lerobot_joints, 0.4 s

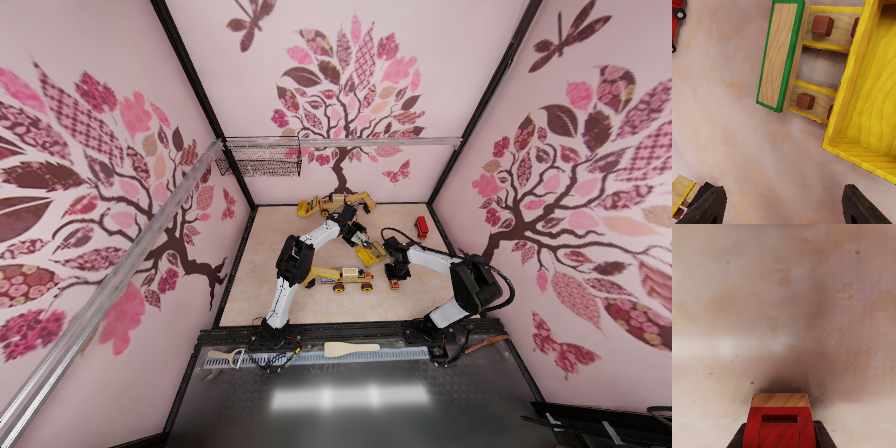R joints 24 91 50 -51 0 25, 221 -208 26, -2 -1 -100, -2 -100 2, 31. L joints -35 126 103 -33 23 100, 411 -71 100, 19 -61 -77, -53 59 -61, 65. Camera -140 80 871, 64 -3 -77, -4 -100 0
{"right_j1.pos": 23.9, "right_j2.pos": 90.7, "right_j3.pos": 50.3, "right_j4.pos": -51.1, "right_j5.pos": 0.4, "right_j6.pos": 24.8, "right_grip.pos": 33, "left_j1.pos": -34.9, "left_j2.pos": 125.6, "left_j3.pos": 103.5, "left_j4.pos": -33.2, "left_j5.pos": 23.1, "left_j6.pos": 100.1, "left_grip.pos": 70}

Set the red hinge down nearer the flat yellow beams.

{"right_j1.pos": 24.0, "right_j2.pos": 90.5, "right_j3.pos": 49.9, "right_j4.pos": -49.9, "right_j5.pos": -0.4, "right_j6.pos": 25.0, "right_grip.pos": 0, "left_j1.pos": -34.9, "left_j2.pos": 125.6, "left_j3.pos": 103.5, "left_j4.pos": -33.2, "left_j5.pos": 23.1, "left_j6.pos": 100.1, "left_grip.pos": 70}
